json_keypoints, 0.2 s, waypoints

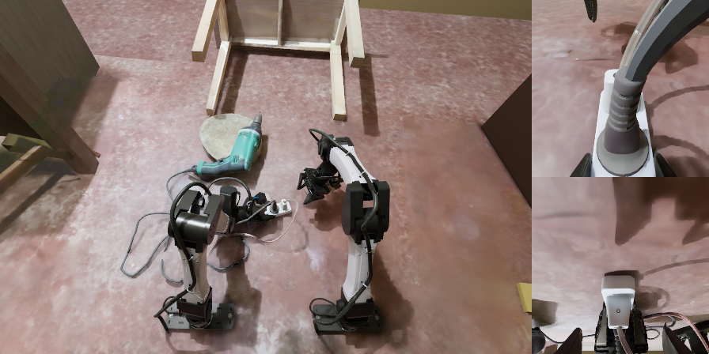R 384 -104 88, -16 44 -88, -95 -30 2, 57. L 349 13 23, 28 -89 -35, -95 -31 1, 44. Camera -103 28 943, 55 0 -84, 1 -100 1
{"right": {"points": [403.3, -157.3, 193.7, 420.5, -92.5, 87.1, 347.4, -115.6, 88.8]}, "left": {"points": [315.0, 119.6, 65.3, 318.9, 2.9, 23.0, 379.4, 22.5, 22.5]}}

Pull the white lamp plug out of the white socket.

{"right": {"points": [403.9, -154.9, 191.4, 420.6, -89.7, 84.9, 347.7, -112.8, 86.8]}, "left": {"points": [314.8, 120.1, 61.5, 340.2, 10.5, 18.7, 359.2, 16.8, 18.5]}}
